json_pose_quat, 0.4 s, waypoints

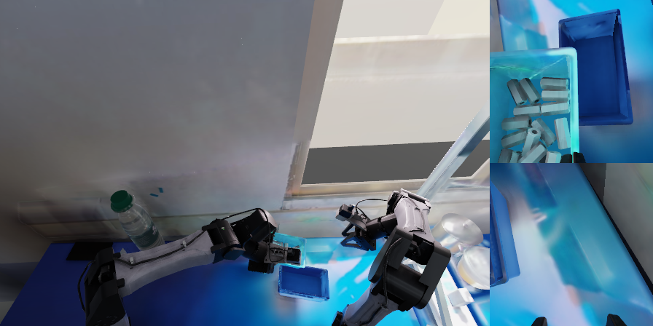R 261 -377 144, 15 59 -79, 89 -43 -15, 38. L 176 -137 193, 5 -61 -79, -94 23 -24, 2. Camera -109 -50 892, 70 0 -71, -3 -100 -2
{"right": {"position": [0.261, -0.377, 0.144], "rotation": [0.228, -0.813, -0.485, -0.227], "gripper": 0.038}, "left": {"position": [0.176, -0.137, 0.193], "rotation": [0.166, 0.555, -0.768, 0.275], "gripper": 0.002}}

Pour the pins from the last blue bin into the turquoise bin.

{"right": {"rotation": [0.227, -0.814, -0.484, -0.227], "gripper": 0.039}, "left": {"position": [0.170, -0.181, 0.193], "rotation": [0.134, 0.551, -0.770, 0.294], "gripper": 0.000}}
